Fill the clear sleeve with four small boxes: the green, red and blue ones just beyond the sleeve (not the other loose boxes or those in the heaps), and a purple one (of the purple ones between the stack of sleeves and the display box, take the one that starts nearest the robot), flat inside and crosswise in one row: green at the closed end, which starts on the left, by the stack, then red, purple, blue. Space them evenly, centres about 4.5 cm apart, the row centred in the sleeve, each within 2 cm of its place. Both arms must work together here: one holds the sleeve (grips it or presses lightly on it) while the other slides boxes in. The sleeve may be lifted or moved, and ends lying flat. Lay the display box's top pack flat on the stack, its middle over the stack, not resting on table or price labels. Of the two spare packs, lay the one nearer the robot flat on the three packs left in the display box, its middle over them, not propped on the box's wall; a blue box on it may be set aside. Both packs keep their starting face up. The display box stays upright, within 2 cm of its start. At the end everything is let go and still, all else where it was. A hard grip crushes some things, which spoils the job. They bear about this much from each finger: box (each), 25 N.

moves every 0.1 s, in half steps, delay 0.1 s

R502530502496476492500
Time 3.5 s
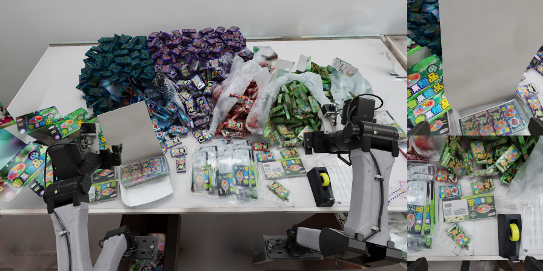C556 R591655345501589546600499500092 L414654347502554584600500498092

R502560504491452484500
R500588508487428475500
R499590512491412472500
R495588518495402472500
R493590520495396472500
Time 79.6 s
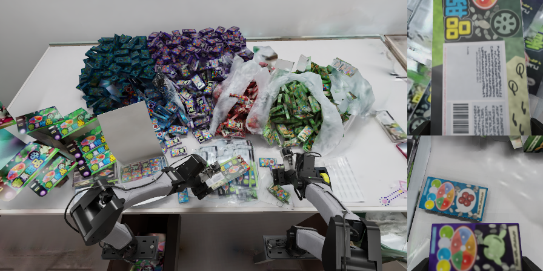C556 R579719350488582556598501520080 L499716337545584528546505411086

R456476532500410500500
R452480534502402502500
R448478529504398502500
R449478523506400504500
R447478519504400504500
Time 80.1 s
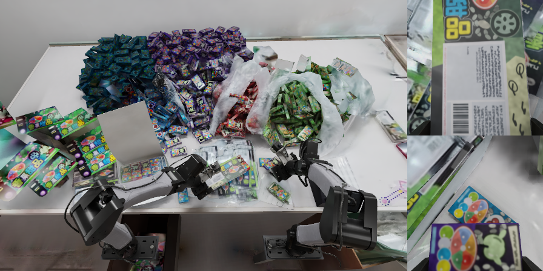C556 R574719357464583542578502563080 L499716337545584528546505411086

R445480511502402504500
R446482507500404506500
R446484501498404506500
R444484493494406508500
R444484489492406508500
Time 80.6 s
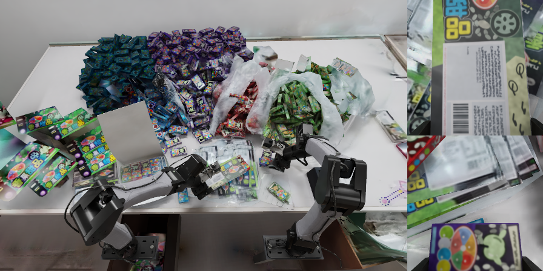C556 R568719367447583517527498596080 L499716337545584528546505411086

R447482483490408507500
R447482479488410507500
R438484465486420507500
R430488452482428505500
R435488443480446501500
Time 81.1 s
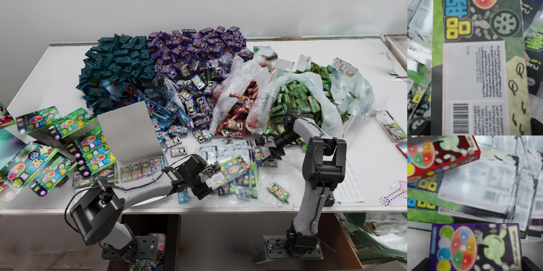C556 R560719372444583493481495598080 L499716337545584528546505411086

R443486445482460501500
R462488458486476501500
R478488465486486499500
R494488470486492499500
R495488472484494499500
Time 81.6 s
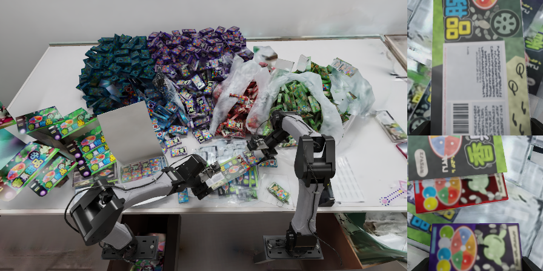C556 R552719368446582482463496593080 L499716337545584528546505411086

R495488472484494499500
R495488472484496499500
R495488472484496499500
R495490474486496497500
R497492478488498497500
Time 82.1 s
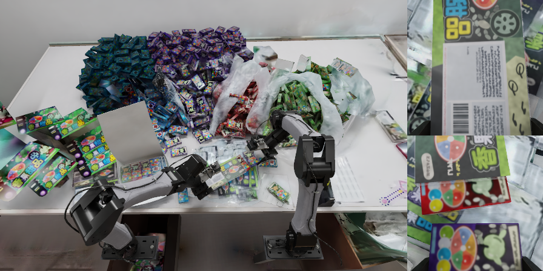C556 R551718367447582478461499592080 L499716337545584528546505411086

R499496482492498500500
R501498488
R502500496
hold
hold
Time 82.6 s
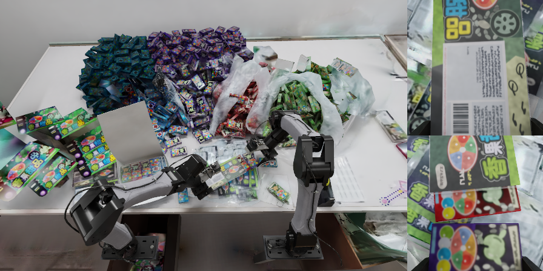C556 R551717364447581475460503592080 L499716337545584528546505411086

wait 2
R496502500
R490500497500498500500
R486500497
R480500495500494500500
R478500493500494500500
R478500495500494500500
R480500495500494500500
